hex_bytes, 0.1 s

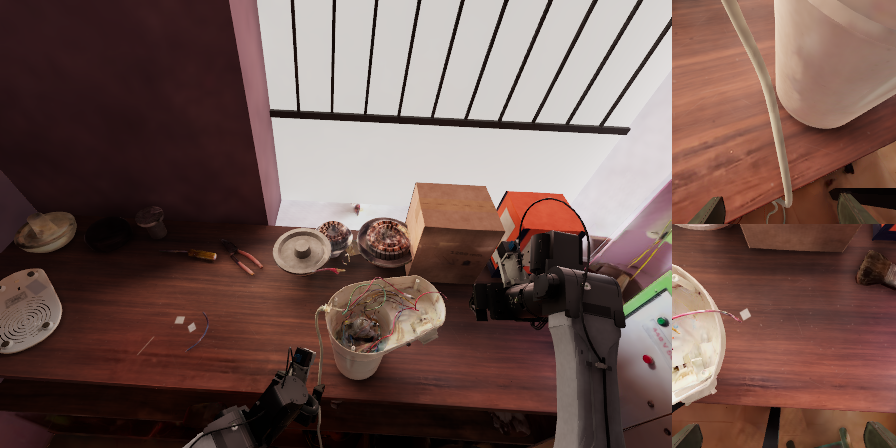R 344 588 342, -1 90 44, 100 1 0, 92. L -39 803 255, 41 65 64, 89 -14 -43, 65. Camera 907, 2 72 69, 100 -3 0

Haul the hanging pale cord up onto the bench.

8008008008008008000007CF8018207FB7EF8134C6
